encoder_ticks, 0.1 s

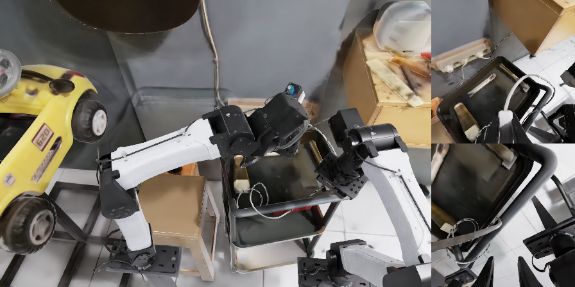R joints 14 60 67 -87 -5 52, 156 -217 196, 14 12 -98, -60 -78 -18, 29. L joints -69 95 103 -53 -27 -28, 231 -107 320, 66 -42 -62, -51 -86 4, 12. Camera -247 -16 887, 60 11 -79, 10 -99 -6
2205,2730,2807,1054,1996,2638,29,1266,3123,3220,1445,1738,1729,12

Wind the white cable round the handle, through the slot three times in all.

2213,2776,2852,1075,1980,2713,30,1242,3108,3162,1460,1640,1626,0
